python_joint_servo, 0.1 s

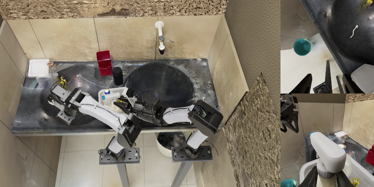R joints 55 82 33 47 -13 -1, 207 187 226, 36 93 -4, 93 -36 -2, 31. L joints 60 68 76 -73 1 0, 128 416 238, 21 36 -91, 86 -50 0, 54. Camera -437 95 1290, 54 -2 -84, -4 -100 0
right.servo_j([0.964, 1.435, 0.578, 0.826, -0.233, -0.010])
right.gripper.move(0.031)
left.servo_j([1.044, 1.187, 1.333, -1.276, 0.012, 0.004])
left.gripper.move(0.054)

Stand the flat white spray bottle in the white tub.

right.servo_j([0.958, 1.471, 0.562, 0.884, -0.263, -0.014])
right.gripper.move(0.021)
left.gripper.move(0.055)
